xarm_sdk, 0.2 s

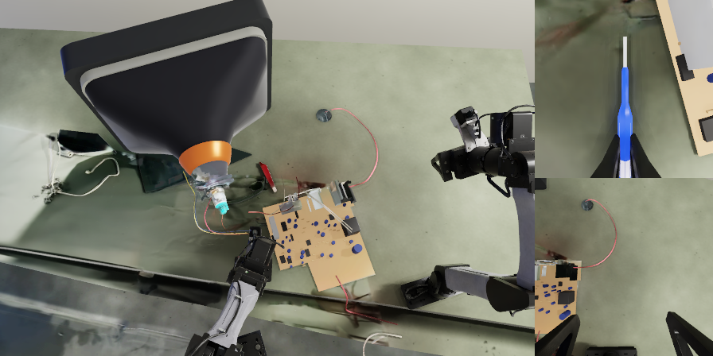R 279 -354 314, 48 -1 -88, 1 -100 1, 92. L 220 169 16, 32 -10 -94, -34 -94 -2, 11. Camera 59 178 1156, 33 -10 -94, -29 -96 0
right.set_servo_cartesian([278.9, -354.2, 313.6, 179.2, -28.7, 1.0])
right.set_gripper_position(850)
left.set_servo_cartesian([219.7, 168.5, 16.4, -179.0, -19.3, -19.9])
left.set_gripper_position(100)

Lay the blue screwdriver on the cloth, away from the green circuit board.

left.set_servo_cartesian([217.2, 191.2, 64.1, -179.5, -19.2, -17.1])
left.set_gripper_position(0)
